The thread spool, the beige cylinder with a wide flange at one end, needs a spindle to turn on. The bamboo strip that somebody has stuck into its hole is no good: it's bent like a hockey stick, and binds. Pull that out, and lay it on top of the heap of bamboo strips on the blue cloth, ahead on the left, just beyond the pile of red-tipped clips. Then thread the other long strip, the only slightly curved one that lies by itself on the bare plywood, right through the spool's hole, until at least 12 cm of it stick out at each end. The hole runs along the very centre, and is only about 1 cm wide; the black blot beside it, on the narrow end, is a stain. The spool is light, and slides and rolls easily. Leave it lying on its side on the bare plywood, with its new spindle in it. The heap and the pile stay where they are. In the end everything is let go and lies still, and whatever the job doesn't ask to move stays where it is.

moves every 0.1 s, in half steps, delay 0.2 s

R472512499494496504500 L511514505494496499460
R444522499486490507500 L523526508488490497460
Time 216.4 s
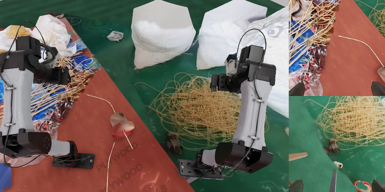C555 R584644363504588546600499493092 L408644372502588548600501494092

R439526499485490509500 L524532510486488496464
R436530500483492508500 L524538510483484495481
R431532498483494510500 L524540510482482496491
R421534496480492511500 L527542512480480496500
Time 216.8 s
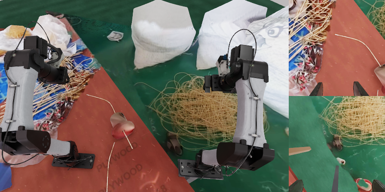C555 R575647363498591541600502500092 L412647373503590544600499496039

R420536498478494510500 L528544510479478497500
R420536498478494510500 L527544512479478497500
R420536498478494510500 L528544510480478496500
R421536496478494510500 L528544510480478496500
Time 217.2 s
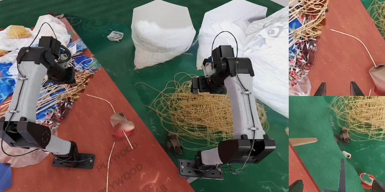C555 R562652362491595530599507508092 L417653376502594535600497502035

R419536495479492513500 L530544511480478496500
R416536493479492513500 L530544511479478497500
R411536494478492514500 L530544511479478497500
R408534495476492516500 L532540512482480496500
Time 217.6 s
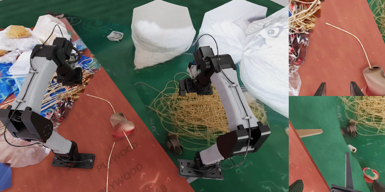C555 R549658362487597519598511513092 L422660378502597525599495511035

R408534496478490516500 L533536515484480497500
R407528498479490517500 L533536515484480497500
R404522499481490518500 L537534516483480495500
R403518503483490519500 L538530519485480494500
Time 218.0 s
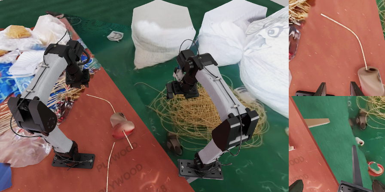C555 R536666361482598504597517518092 L427668379502599513598496520035

R429504503490494517500 L528512517493484495500
R429504503490494517500 L530512517493486495500
R420506504487492519500 L535514520492484494500
R403514503483488519500 L540524522488484493500
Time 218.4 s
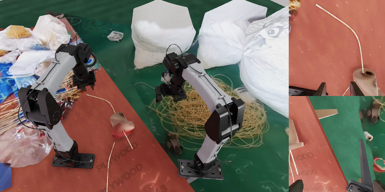C555 R525671360478597492595523522092 L431674381502600504596497528035

R399520501480488520500 L544530519484482491500
R400518500480488520500 L544528519484482491500
R398516499480488520500 L546528520486482492500
R426506498488492517500 L534516517492486494500
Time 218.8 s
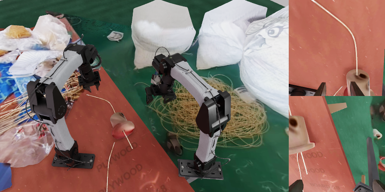C555 R512676360474595481592530525092 L436680383504600495594498535035

R427506496486492516500 L535516515492486494500
R421506496484492517500 L538518519490484493500
R406516496479488519500 L543526521486484492500
R403528488478488516500 L543538517485484494500
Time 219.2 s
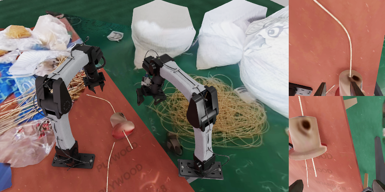C555 R501679361470592473589537528092 L441685384506599488591499541035

R403528486481490518500 L541542511487486494500
R411522485484492517500 L539538511490486493500
R433510488487494514500 L533526510494490493500
R444510488491498511500 L525528507496492494500
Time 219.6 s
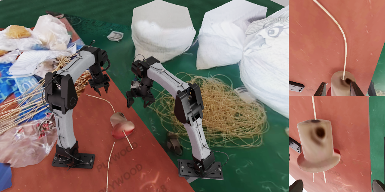C555 R488686359469587461585544529092 L445692385509597479588502547035

R451512487495500511500 L521532503499494497500
R454512484496500509500 L516538494
R461514480493500506500 L513538486494498499500
R469520480492502503500 L511530490
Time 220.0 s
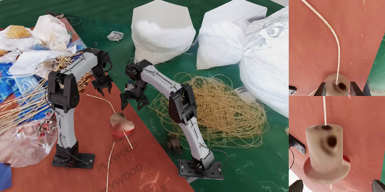C555 R480689358466585459583548530092 L448696387512597479587500550035

R474522484492502503500 L510524491
R477520483491502500500 L510524491
R476518485493500501500 L510524491
R475518487492500503500 L510522493
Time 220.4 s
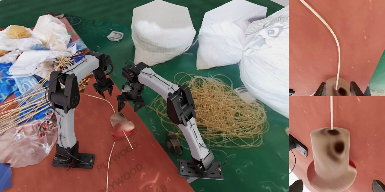C555 R477691357465584459582549530092 L449699386512597478586501550035

R475516487494500504500 L510520493
R481512489494500504500 L508516492
R485508489495500502500 L508512492
R488508488493500501500 L509510495
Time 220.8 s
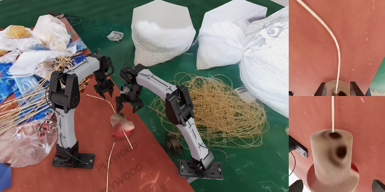C555 R475693356466584458582548530092 L449702385512597478586501550035

R488508488493500501500 L508508497
R489508491493500501500 L508508497
R489506491494500504500 L506508496
R491502492 L503506497
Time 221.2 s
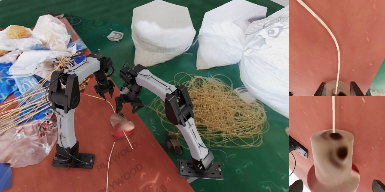C555 R474693356466584458582548529092 L450703385512597478586501550035

R493498495 L501504498
R497500497
hold
hold
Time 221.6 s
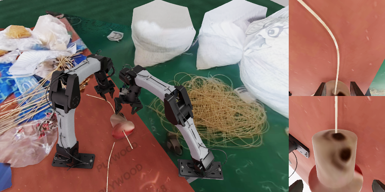C555 R473694355465583456582550528092 L450703384512597477586501551035

hold
hold
hold
hold
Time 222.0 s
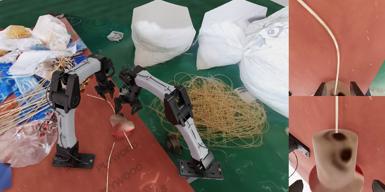C555 R473694355464582456582551528092 L450703384512597477586501551035

R492510492 L505526493
R487520485503502499500 L510550487498498499500
R489514484 L507542484
R487514479 L507538484
R485516485505502502500 L508536491
R489514484 L507532490
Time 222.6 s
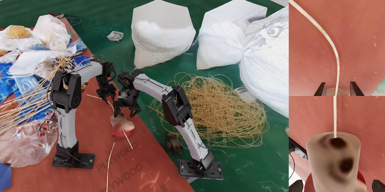C555 R471699352465582456582550528092 L452710383512596476586501551035

R491504485 L505524489
R491494490 L503518493
R494496493 L502514495
R498494495507502499500 L502512495
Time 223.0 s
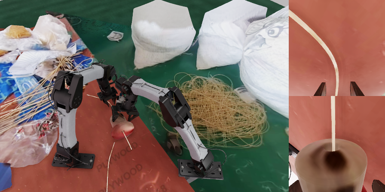C555 R468705349464582455581551528092 L452715382513596476586501551035

R498492499507502499500 L502510495
R497492501507502499500 L504512495
R496492500508500501500 L504512495
R496496500508500501500 L502514495
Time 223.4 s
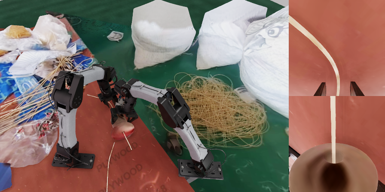C555 R467708347464582455582551527092 L453717381513596477586501551035

R498492499507500499500 L502510496
R501486503507500499500 L502508496
R501484507506500501500 L502508496
R503484508506500501500 L502508496
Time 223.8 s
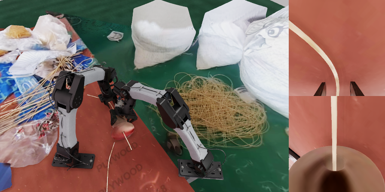C555 R466710346464582455582551527092 L453718381513596476586501551034

R503484508506500501500 L502508496
R503484508506502501500 L500508496
R501484507506502501500 L500508496
R501484507506500501500 L500508496
R500484504 L500508496
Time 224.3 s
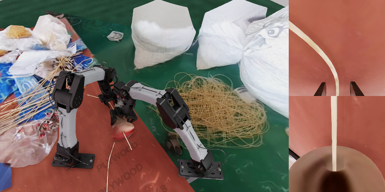C555 R466710346464582455582551527092 L453718381513596477586501552034

R498486504 L500508496
R498490504 L500508496
R499496502 L500508496
L500508496
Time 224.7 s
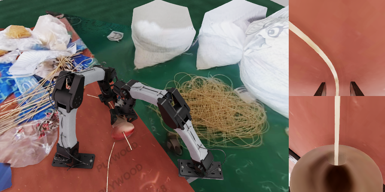C555 R466708347464583457582550528092 L453718381513596477586501552034

L500508496
R499498502500500500460 L499504497499500502466
R497498501500500500460 L501502498499500502466
R506488485502500501460 L496494498499500502490
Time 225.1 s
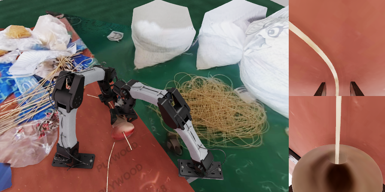C555 R466708347464583458582550528086 L454718381514596477586500552022

R513478471501500503460 L496486500
R525466448500500500460 L496478505
R528456436 L493470510
R532452431 L490464522507504505496
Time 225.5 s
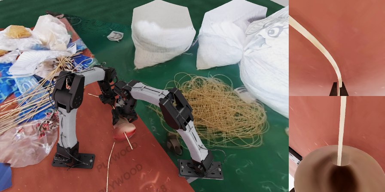C555 R467707346464583458582550529080 L454718381515596476585500552005

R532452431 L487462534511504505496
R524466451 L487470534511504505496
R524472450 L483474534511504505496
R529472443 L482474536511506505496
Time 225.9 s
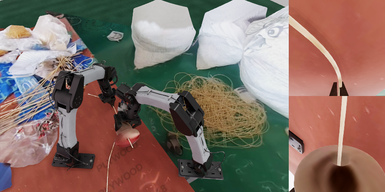C555 R473699334465584458582549530080 L455715380516595472585501553005

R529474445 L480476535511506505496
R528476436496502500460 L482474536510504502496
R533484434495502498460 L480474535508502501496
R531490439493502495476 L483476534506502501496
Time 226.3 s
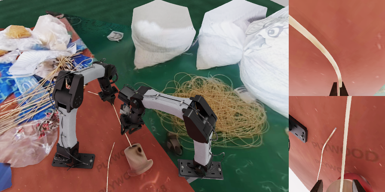C555 R477692326463584460581551531032 L454713382514596474586502552005

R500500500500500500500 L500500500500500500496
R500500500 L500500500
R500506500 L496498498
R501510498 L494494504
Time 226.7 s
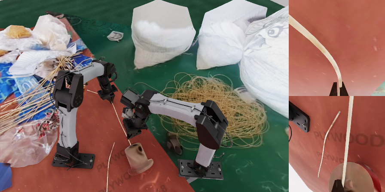C555 R480688319462583460580552531000 L453713383514595473585502552005

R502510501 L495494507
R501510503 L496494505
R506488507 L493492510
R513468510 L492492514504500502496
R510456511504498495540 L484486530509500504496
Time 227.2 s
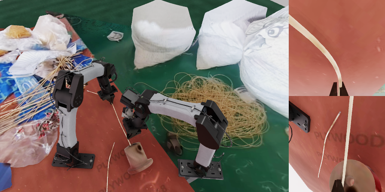C555 R481687319462583460580551531000 L453713382513595473585503552005

R510454511507496494540 L479480548515500506496
R511462509510494491540 L473474562518500508496
R510470507511494490540 L463470569522500510496
R508480506509494489540 L456468570519502511496
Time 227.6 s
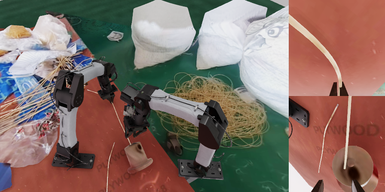C555 R483681319467585459583547530039 L453713384513596474585502552005

R505488502509494489524 L454464569519502511496
R500502500507494490509 L447458571519502511496
R497512501505494489500 L440452567520500509496
R497518503503494488500 L428444554519490506496
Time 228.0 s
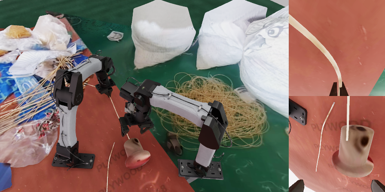C555 R486675319472588462585541533090 L448709394509598483584501554005

R495520502503496488500 L418440536519482506496
R495524502501496487500 L418438523517478505496
R495524502502496486500 L418424518522476505496
R495524502502496486500 L416414513523472503496
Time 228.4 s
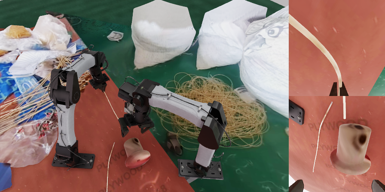C555 R487675319476590464586537535091 L438705401508599488580500559005

R495524502502496486500 L412416507523470503496
R495526502501498487500 L408428501520466504496
R494528504501498487500 L405440497518464504496
R495528502500498489500 L415448495516466503496
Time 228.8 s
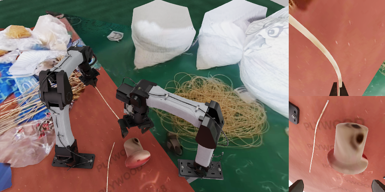C555 R487675319480592465587533538091 L426697403509600498571495570005

R495528502500498489500 L411454498518466504496
R495530502499498488500 L409458497521464503496
R496532500499500488500 L418462497518468504496
R494532499499500488500 L417462494518466504496
